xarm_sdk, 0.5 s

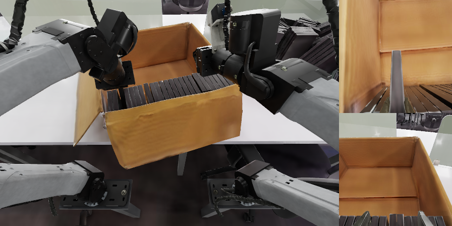R 311 -104 292, 90 27 -34, 29 -96 1, 54. L 283 157 212, 58 16 -80, 23 -97 -2, 15. Camera -95 -5 546, 60 1 -80, 0 -100 -1
right.set_servo_cartesian([311.2, -103.5, 292.3, 178.8, -70.3, 18.0])
right.set_gripper_position(494)
left.set_servo_cartesian([283.4, 157.2, 211.7, -178.4, -36.6, 12.5])
left.set_gripper_position(137)

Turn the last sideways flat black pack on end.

right.set_servo_cartesian([311.3, -103.5, 292.2, 178.8, -70.4, 17.9])
right.set_gripper_position(505)
left.set_servo_cartesian([254.5, 153.8, 217.0, -179.9, -52.2, 16.7])
left.set_gripper_position(0)
